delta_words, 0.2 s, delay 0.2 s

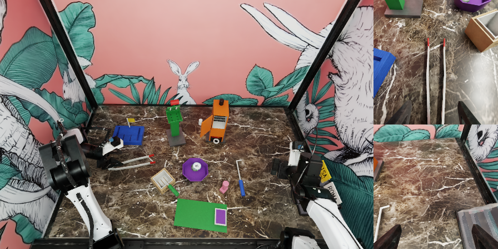R 411 741 422, 12 59 80, 99 -1 -15, 91. L -288 817 481, 71 68 17, 26 -3 -97, 59. Camera 887, 1 77 64, 100 -2 0

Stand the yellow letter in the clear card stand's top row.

R right 1 up 2 tipaway 1 close 1 L right 0 tipaway 0 open 1
